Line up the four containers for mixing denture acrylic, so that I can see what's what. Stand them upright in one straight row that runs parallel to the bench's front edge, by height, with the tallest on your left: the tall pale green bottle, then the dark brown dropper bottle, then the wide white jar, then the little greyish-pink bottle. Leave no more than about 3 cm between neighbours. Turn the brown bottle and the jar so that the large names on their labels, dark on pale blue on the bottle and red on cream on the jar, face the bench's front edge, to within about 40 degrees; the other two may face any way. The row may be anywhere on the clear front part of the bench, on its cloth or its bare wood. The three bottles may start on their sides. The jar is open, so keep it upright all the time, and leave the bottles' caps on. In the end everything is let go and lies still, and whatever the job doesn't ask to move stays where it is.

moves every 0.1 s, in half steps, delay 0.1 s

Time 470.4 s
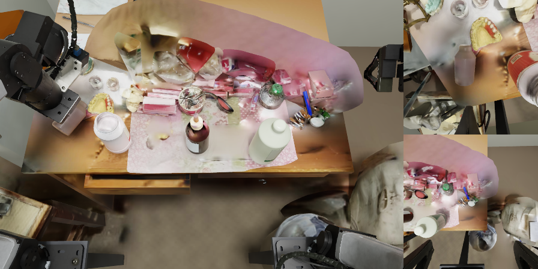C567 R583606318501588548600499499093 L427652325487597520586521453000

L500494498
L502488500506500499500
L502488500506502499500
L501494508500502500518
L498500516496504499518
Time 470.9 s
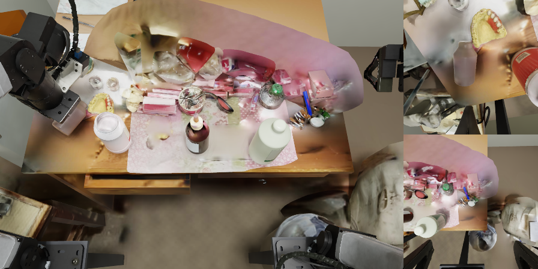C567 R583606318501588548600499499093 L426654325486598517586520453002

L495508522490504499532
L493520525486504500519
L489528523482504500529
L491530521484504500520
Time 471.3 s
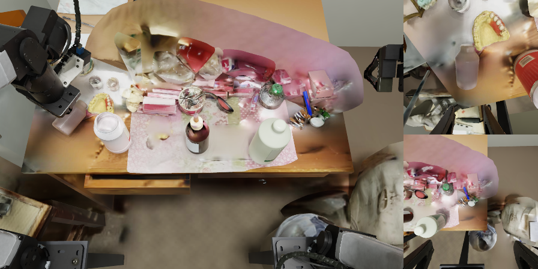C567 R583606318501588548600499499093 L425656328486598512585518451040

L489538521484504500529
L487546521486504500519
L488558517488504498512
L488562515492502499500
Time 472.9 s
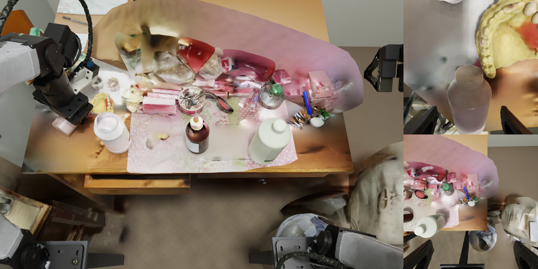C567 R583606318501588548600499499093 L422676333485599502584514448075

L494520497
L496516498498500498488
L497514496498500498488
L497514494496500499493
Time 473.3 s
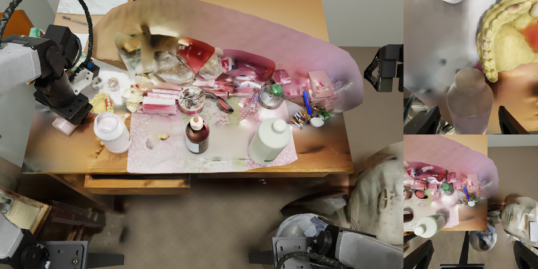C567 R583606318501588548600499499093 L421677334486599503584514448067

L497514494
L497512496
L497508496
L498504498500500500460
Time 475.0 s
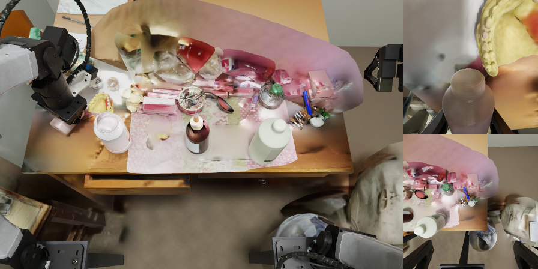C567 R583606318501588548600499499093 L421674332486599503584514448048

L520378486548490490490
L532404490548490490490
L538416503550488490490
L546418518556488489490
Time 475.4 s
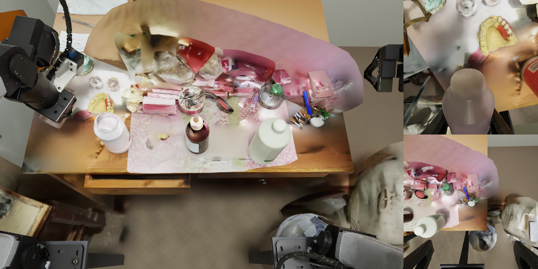C567 R583606318501588548600499499093 L424657329490596525586520454048

L547412526560488487490
L548408532564486488490
L548406536566484486490
L552408537568484484490
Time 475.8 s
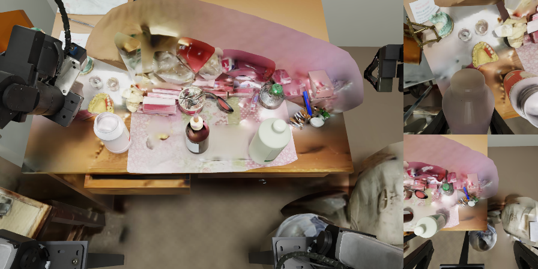C567 R583606318501588548600499499093 L432648328495588546588525461048

L554408537569484482490
L560412536569482480490
L566412537571482479490
L572424533572480475490
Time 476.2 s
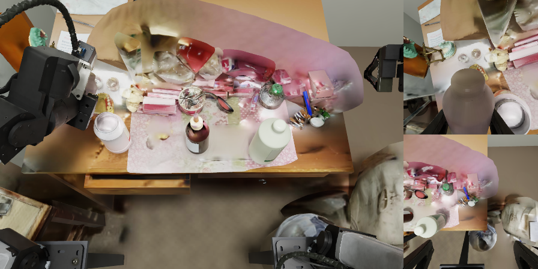C567 R583606318501588548600499499093 L442642329499574567590529469048

L577430532574480471490
L577436528573478467490
L577436528573476465490
L574440523569476462490
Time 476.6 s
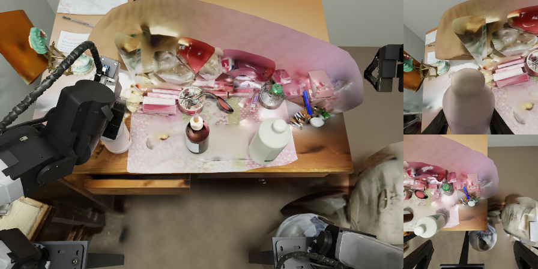C567 R583606318501588548600499499093 L456642329503555583593530477048

L570446519565476462490
L560450508562476459490
L552452501560476459490
L541460491554476458490
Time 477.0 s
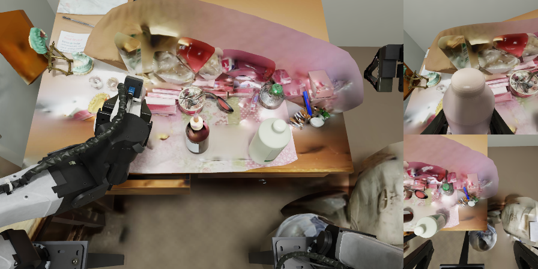C567 R583606318501588548600499499093 L468644328504535594595526486048

L534468486550476458490
L525480481544476457490
L519490478539476459490
L513506477535478462490
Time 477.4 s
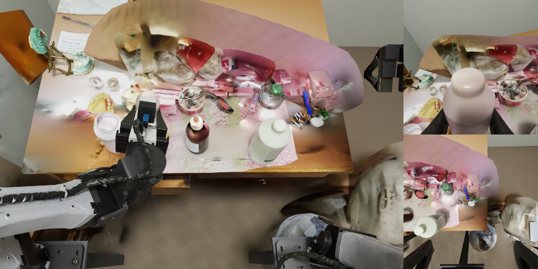C567 R583606318501588548600499499093 L474650324502519598598520495048

L509518479529478463490
L502512484524482467490
L507514489520484468490
L513514492518486470490
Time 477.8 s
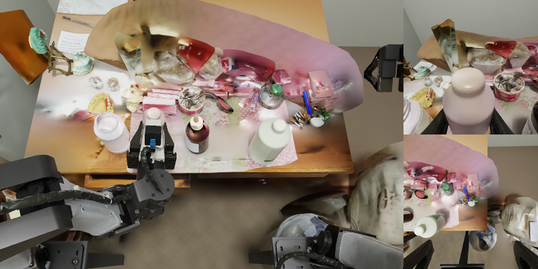C567 R583606318501588548600499499093 L477659321497510599599513501048

L519522494513488475490
L518504498513490477490
L514498502511492477490
L510500501511492479490
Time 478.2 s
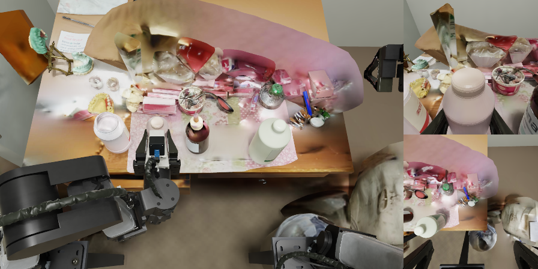C567 R583606318501588548600499499093 L478666320495507600599510504048

L508508501508494483490
L508510501506494485490
L508504501506496487490
L510500501506496487490
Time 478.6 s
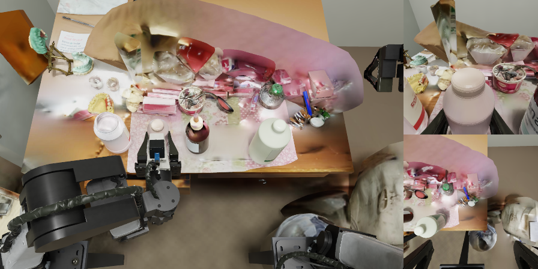C567 R583606318501588548600499499093 L478669320494506600600507506048

L510502501506496487490
L508504501506496487490
L508504501506496487490
L508500501506496487490
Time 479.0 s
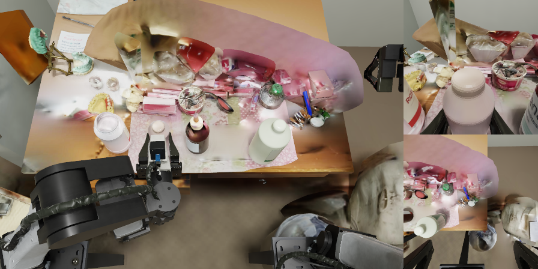C567 R583606318501588548600499499093 L479672320494506600600507506048

L508494501505496489490
L508490499505496489490
L506490499505496489490
L506490499505496489490
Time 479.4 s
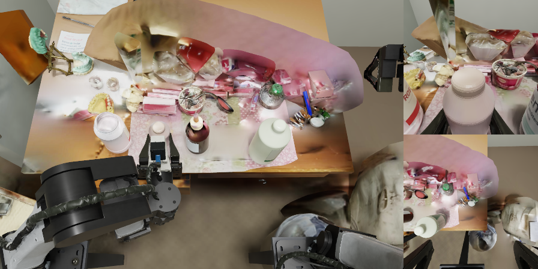C567 R583606318501588548600499499093 L479673320494506600600506506048

L506490501505496489490
L504492501505496491490
L502494500505498493490
L500494500503498494490
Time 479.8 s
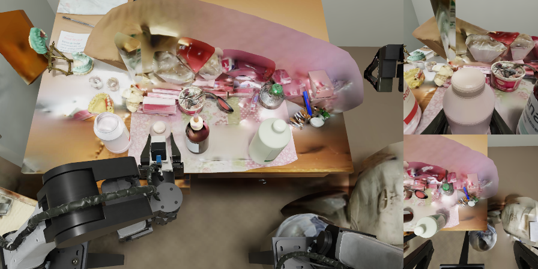C567 R583606318501588548600499499093 L479672320493505600600504507048

L500494500
L502494500
L502494500
L502494500
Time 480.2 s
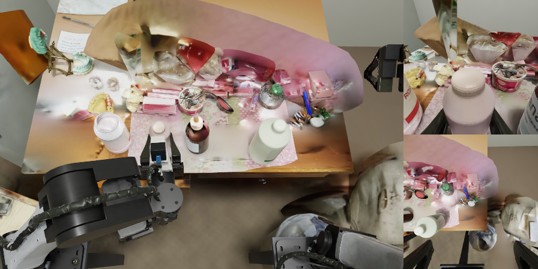C567 R583606318501588548600499499093 L479672320492505600600503508048

L502494500
L502494500
L502494500
L502494500
L502494500
L502494500
L502494500
L502494500
L502494500
L502494500
L502494500
L502494502
L502494502
L502502502
L502510502
L500510502502500496516
L500504502503500494516
L500498502503500494515
L500498502503500494500
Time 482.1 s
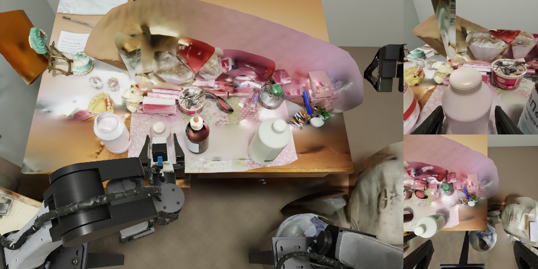C567 R583606318501588548600499499093 L480674320492505600600503508062

hold
hold
L499494480
L501488460
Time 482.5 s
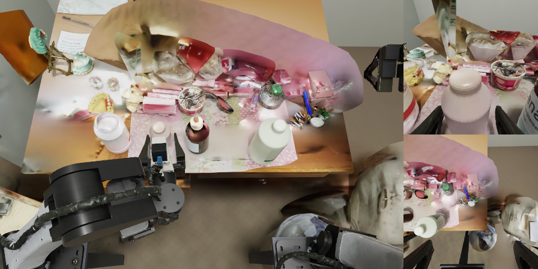C567 R583606318501588548600499499093 L480674320492505600600502508062

L506478434502504498500
L510468421500504500500
L505468446
L514474453497506510500
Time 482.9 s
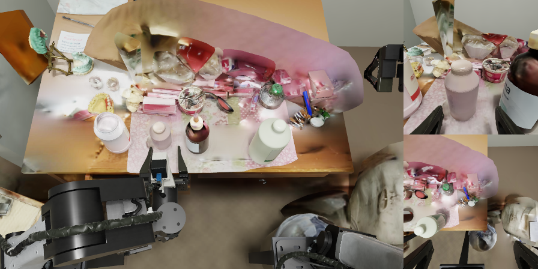C567 R583606318501588548600499499093 L484670310498503600600493502062

L520498454492512531500
L517512460491512543500
L535506462488518547500
L544504471486520549500
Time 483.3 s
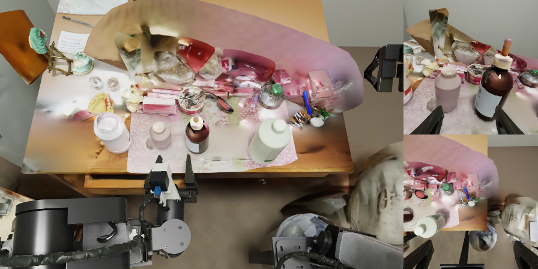C567 R583606318501588548600499499093 L490663302505502600598483495062

L539508481488518549500
L549508482484524550511
L554512485481526554510
L550512486483524554506
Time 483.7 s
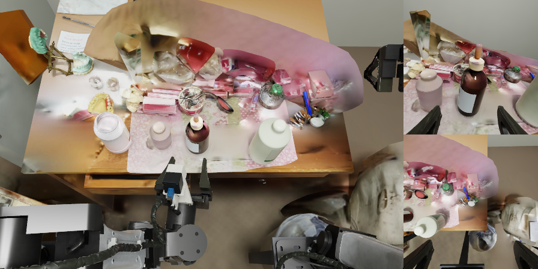C567 R583606318501588548600499499093 L499658300514506599598484488070

L554504487479526552507
L554508485477528556507
L548510488477528554500
L556500487473530553508
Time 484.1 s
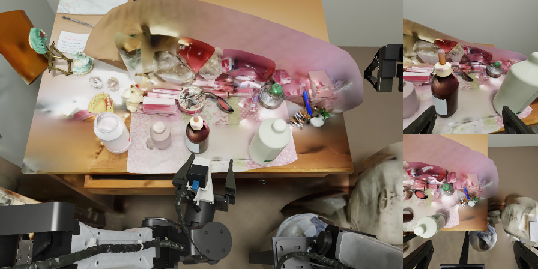C567 R583606318501588548600499499093 L511652299525512596596485477079

L560498487469534557508
L568490484465538556511
L562488488463538556507
L533506494466532558500
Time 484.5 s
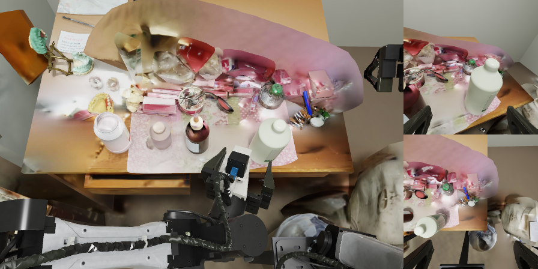C567 R583606318501588548600499499093 L529643297541523588591484462091

L508528497470526559500
L488548497477520558500
L478556495479516556500
L472558496483510552500
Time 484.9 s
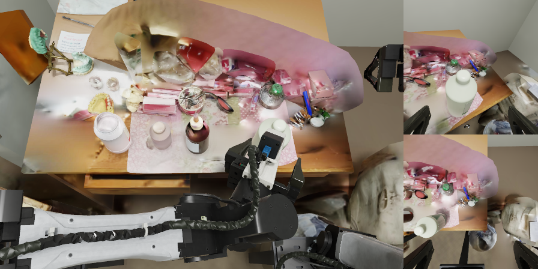C567 R583606318501588548600499499093 L538637297550533580586484452093

L469562502486506549500
L465570508490504547500
L464574512490502545500
L464570514492502545500
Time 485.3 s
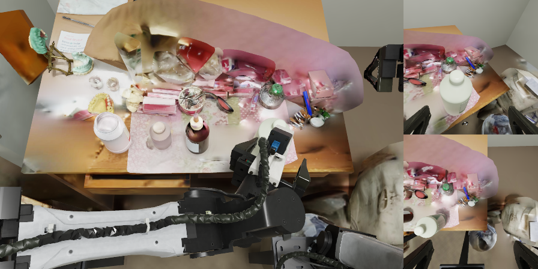C567 R583606318501588548600499499093 L540637297552537577585485449093

L468564514493502543500
L466556510493502541500
L465550506495502540500
L461548503495502540500
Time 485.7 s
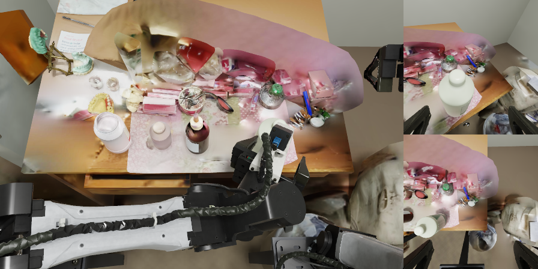C567 R583606318501588548600499499093 L541639299552538577585486449093

L462548501495502540500
L462548501495502540500
L462548501495502540500
L460548501495500540500
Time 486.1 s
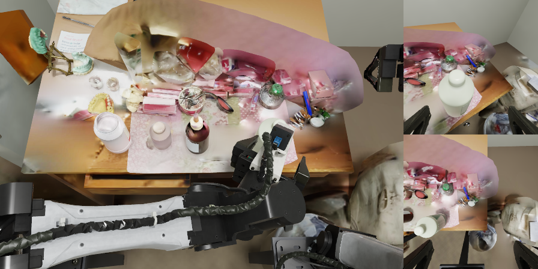C567 R583606318501588548600499499093 L541640299552539576585487449093

L462548499493500537500
L464546495494500533500
L467544494494500530500
L470540494495500526500
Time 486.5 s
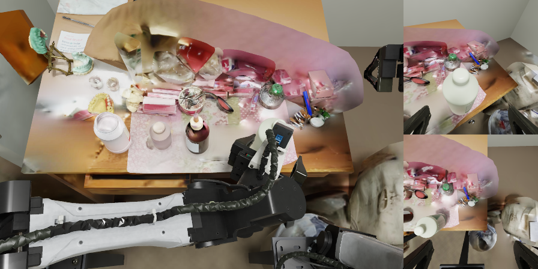C567 R583606318501588548600499499093 L540641300550542576586491449093

L474532497497500522500
L478526497498500518500
L482520498498500514500
L486514498499500510500
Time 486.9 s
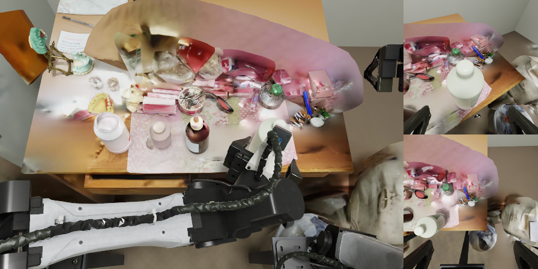C567 R583606318501588548600499499093 L538644300547546575586497449093

L490510499499500506500
L494504499
hold
hold
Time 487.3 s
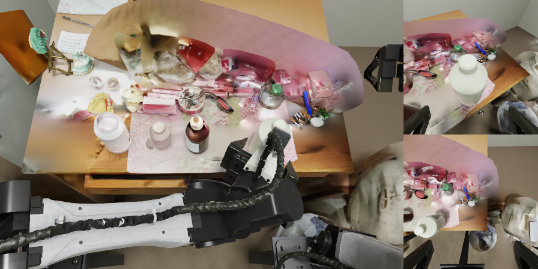C567 R583606318501588548600499499093 L536645299545549575586500449093

hold
hold
hold
L502496500
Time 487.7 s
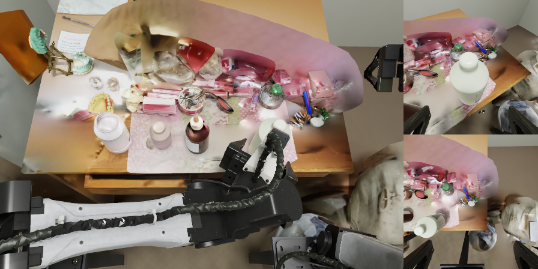C567 R583606318501588548600499499093 L536646299545549575586501449093

L502496500
L512512516500498500500
L522528531498498502500
L532538546
L538542547
L538532537
